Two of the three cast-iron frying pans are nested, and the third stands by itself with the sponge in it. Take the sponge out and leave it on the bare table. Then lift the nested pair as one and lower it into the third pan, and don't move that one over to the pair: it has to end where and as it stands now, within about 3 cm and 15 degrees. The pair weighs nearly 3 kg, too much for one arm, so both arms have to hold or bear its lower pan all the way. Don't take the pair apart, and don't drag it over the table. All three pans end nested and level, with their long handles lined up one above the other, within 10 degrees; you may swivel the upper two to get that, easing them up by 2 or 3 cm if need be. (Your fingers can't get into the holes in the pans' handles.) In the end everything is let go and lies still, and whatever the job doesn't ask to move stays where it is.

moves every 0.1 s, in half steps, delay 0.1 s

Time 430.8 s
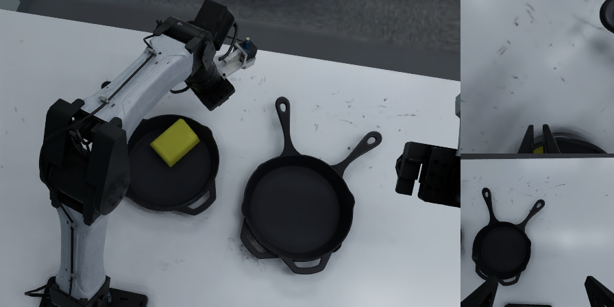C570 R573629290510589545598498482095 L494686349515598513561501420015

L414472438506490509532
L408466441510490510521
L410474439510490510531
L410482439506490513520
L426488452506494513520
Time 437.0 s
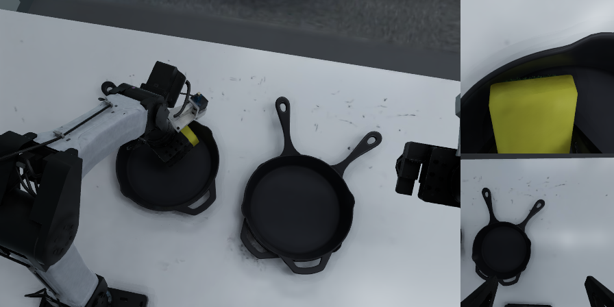C570 R573629290510589545598498482095 L468699329502599513569508428066

L502468502
L503472504
L503478504
L503478506
L503478506
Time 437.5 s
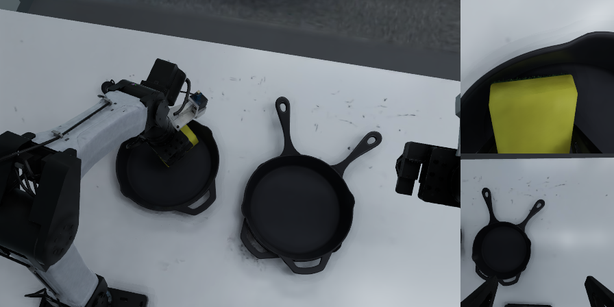C570 R573629290510589545598498482095 L468698328501599511569507428066

L503478506
L503478506
L503480506
L503484506
L503486504
L503492504
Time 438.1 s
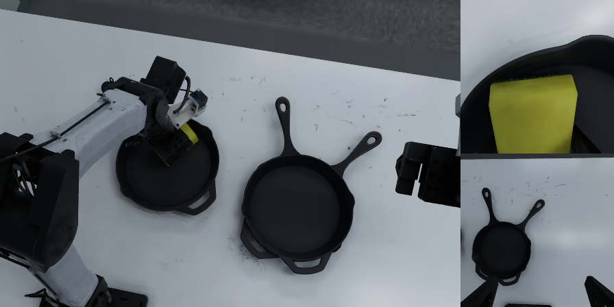C570 R573629290510589545598498482095 L468696329502599512569507428066

L502496502
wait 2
L500476500
L500456500
L517434513500500498500
L532424523497500496500
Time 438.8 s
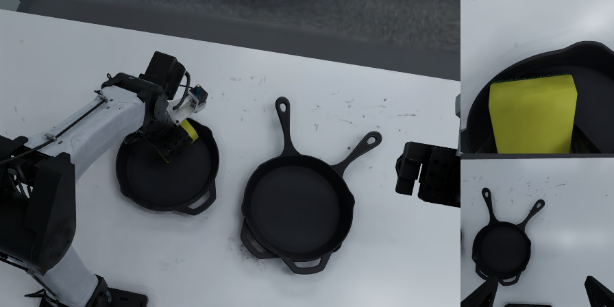C570 R573629290510589545598498482095 L469692330502599513569508428066

L561450544491500496500
L584488552483500495500
L601528555475502494500
L602544549471502495500
L598540549473500495500
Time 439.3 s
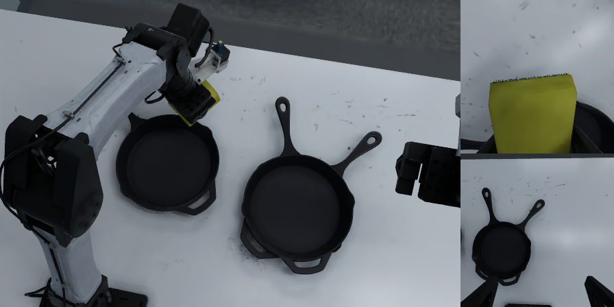C570 R573629290510589545598498482095 L485681347507599513570505428066

L598538549476500492500
L572568528477500496500
L545600502477500498500
L518614476476500502500
L511608480484500501500
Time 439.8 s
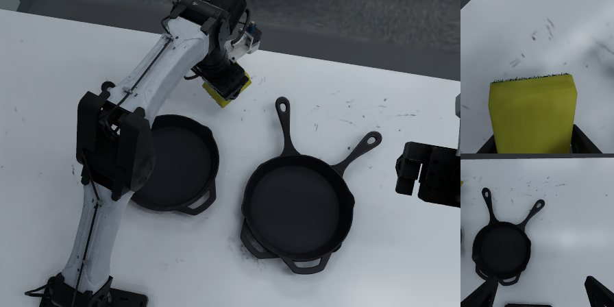C570 R573629290510589545598498482095 L498687358510599508570499429066

L510594486490502500500
L513584492494502499500
L513564496
L513552494494502499500
L510544490494502499524
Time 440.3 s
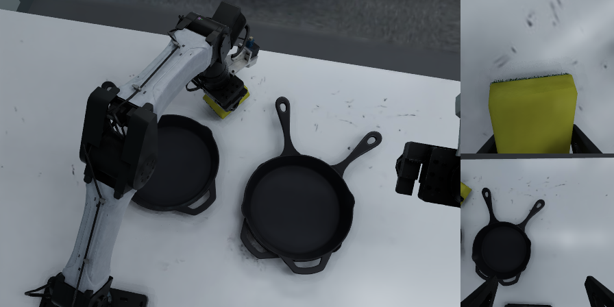C570 R573629290510589545598498482095 L497697357510599506571497429066

L510540488492502499524
L510538488492502499515
L510538486492502499500
L510538486492502499500
L510538486492502499500
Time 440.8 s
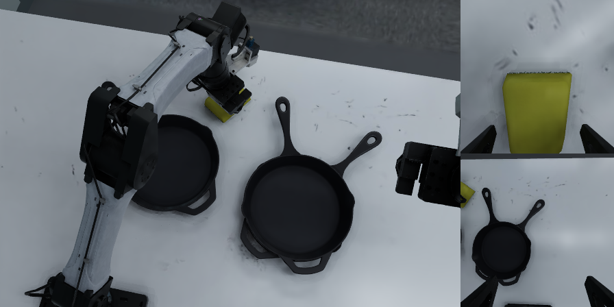C570 R573629290510589545598498482095 L498697357510599506571497429089

L510538486492504499500
L510538486492504499500
L508536486492502501500
L504534487492502501500
L504532487492502501500
L504532487492502501500
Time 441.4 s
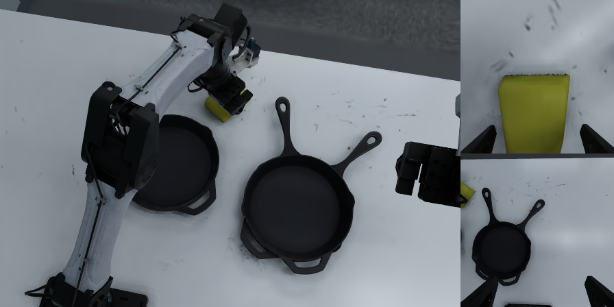C570 R573629290510589545598498482095 L498698357510599506571497429089

L504532487492502501500
L504532487492502501500
L504530489492502501500
L502526489494502501500
L501516494
L501504496
L502504498
